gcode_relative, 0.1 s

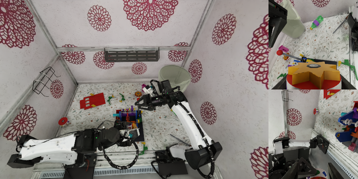R 222 -90 346, 4 90 -43, 13 -43 -89, 49. L 95 -43 293, 45 -73 -51, -86 -21 -47, 72. Camera -116 -46 884, 65 -3 -76, -4 -100 0

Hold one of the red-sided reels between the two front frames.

T1 G91 G1 X6.7 Y-6.2 Z2.1 A-1.2 B1.4 C-3.3 S29.9
T2 G91 G1 X-11.7 Y0.0 Z-1.9 A1.6 B-1.9 C-3.1 S30.5
